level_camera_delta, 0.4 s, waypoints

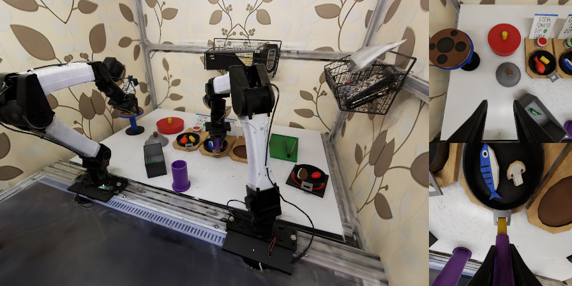R 12 442 719, -1 100 -1, 100 1 7, 22. L -362 334 820, 20 82 53, 94 0 -35, 44. Camera 533, 0 52 85, 100 0 0

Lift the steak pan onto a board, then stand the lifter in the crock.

R500503493513501500478 L500500500500500500501
